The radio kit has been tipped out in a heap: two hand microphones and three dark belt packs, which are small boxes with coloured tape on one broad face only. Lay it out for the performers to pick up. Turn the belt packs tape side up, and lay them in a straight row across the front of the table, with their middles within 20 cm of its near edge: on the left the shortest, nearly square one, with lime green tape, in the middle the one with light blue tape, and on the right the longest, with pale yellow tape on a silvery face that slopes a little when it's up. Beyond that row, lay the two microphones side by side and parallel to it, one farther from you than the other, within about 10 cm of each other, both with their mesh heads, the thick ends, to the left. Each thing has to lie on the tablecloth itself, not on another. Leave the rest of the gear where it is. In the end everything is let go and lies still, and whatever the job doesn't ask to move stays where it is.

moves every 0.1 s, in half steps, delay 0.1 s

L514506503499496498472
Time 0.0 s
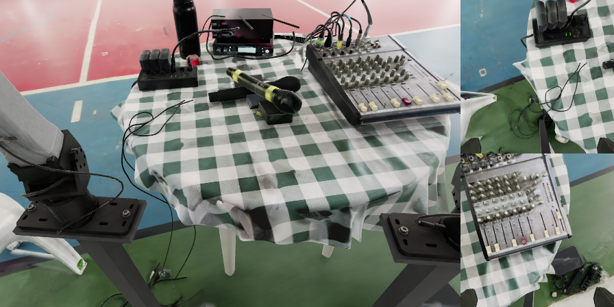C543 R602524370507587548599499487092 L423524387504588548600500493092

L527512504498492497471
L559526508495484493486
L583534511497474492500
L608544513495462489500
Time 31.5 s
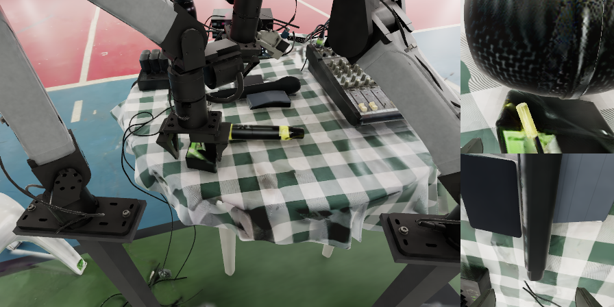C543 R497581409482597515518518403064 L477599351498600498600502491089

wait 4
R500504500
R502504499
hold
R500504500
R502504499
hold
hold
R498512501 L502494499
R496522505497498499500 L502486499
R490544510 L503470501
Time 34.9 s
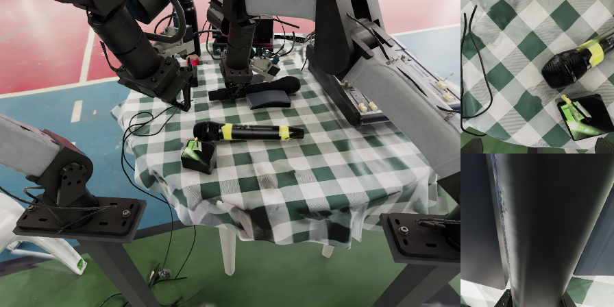C543 R494598413482597514518518403035 L465572365520592532582502443089

R498504497 L501494502
R498504497
R499506496
R501506497
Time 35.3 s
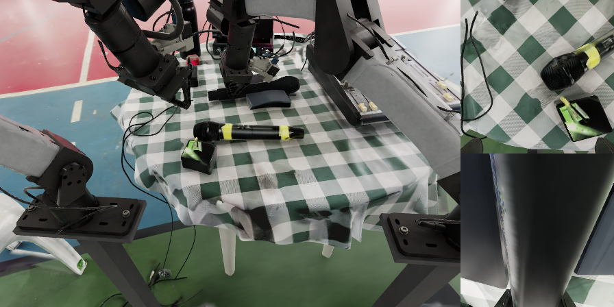C543 R493598413482597515518518403035 L466571365522592533582501442089

R501506497
R501504497
R501504497
R501504497
R501504497
R501504497
R502498496
R501492494
R504476492
R505460489
R505436489
R505414494
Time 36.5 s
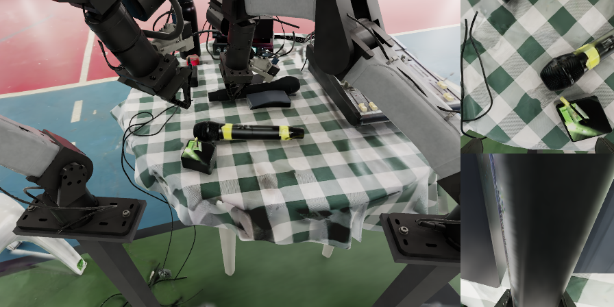C543 R494598411483598512520515403035 L466571365522592533582501442089

R503400508509504506490
R503394515513506508490
R504408519515506507490
R507424517513506505490
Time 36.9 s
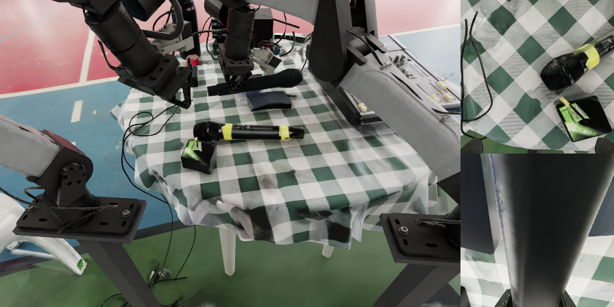C543 R494590408483598509522513403034 L466571365522592533582501442089

R508440516511506505490
R507446514509506503490
R507448517509506503490
R507448517509506503490
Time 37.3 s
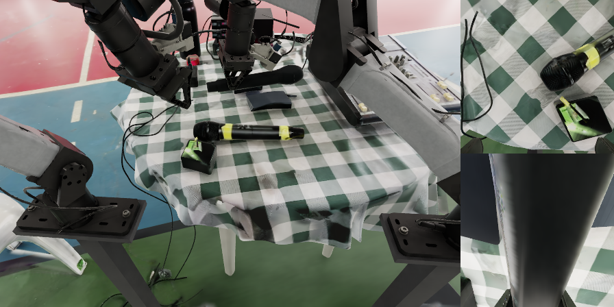C543 R494589408483598510522513403034 L466571365522592533582501442089

R507448517511506505490
R507448517511506505490
R507454517509506503490
R507462514508506502490
R508466512506506501490
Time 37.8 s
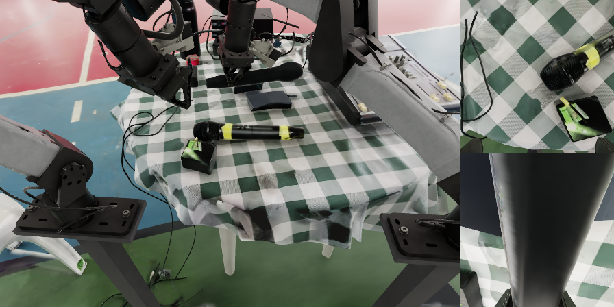C543 R493586408481598511521515404034 L466571365522592533582501442089

R507470510506504501490
R503472508506504501490
R502472506
R502474506
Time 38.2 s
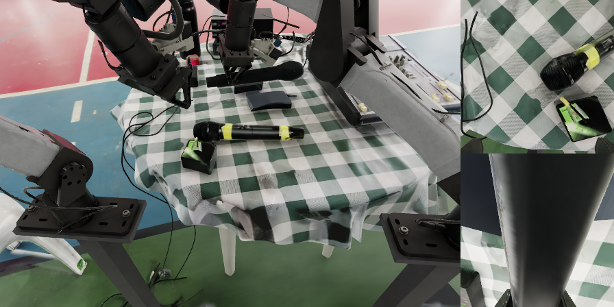C543 R494585409482598513520516403034 L466571365522592533582501442089

R501480504
R501492502
hold
R500506500
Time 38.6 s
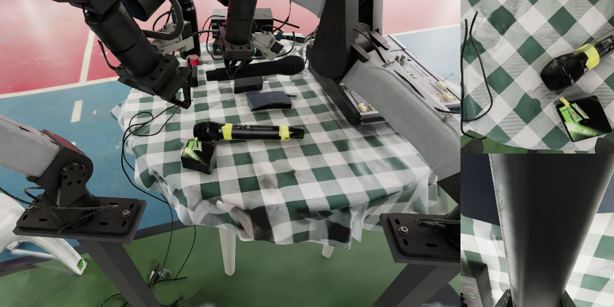C543 R494582409481597515519518404034 L466571365522592533582501442089

R500506500
R500506500
R500506500
R500506500
R500506500
R500506500
R500506500
R500506500
R505504497499494498490
R507504493497486499490
R515500483496470498490
R522498475496454498490
R528490464494436499490
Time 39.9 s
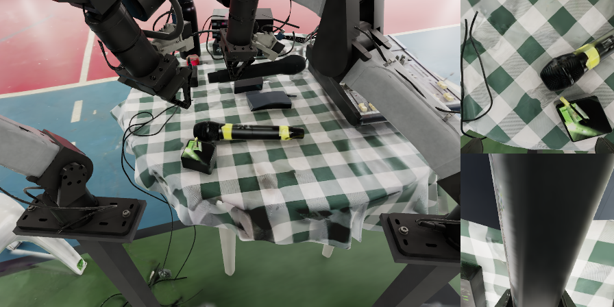C543 R496583408483598512526516405034 L466571365522592533582501442089

R531476457495424503490
R529472458496414505490
R527480458495410503490
R526488456494408502490
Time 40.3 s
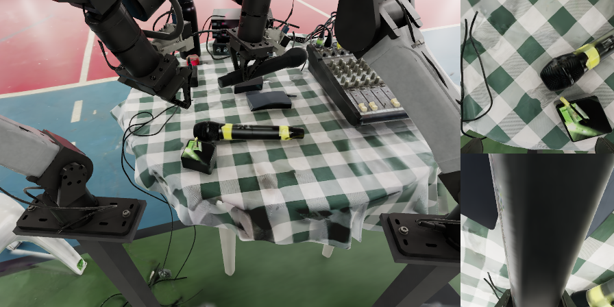C543 R502580403481598503556513418034 L466571365522592533582501442089

R523492455494406502490
R521490459497406502490
R521488464498406504490
R520488469499408506490
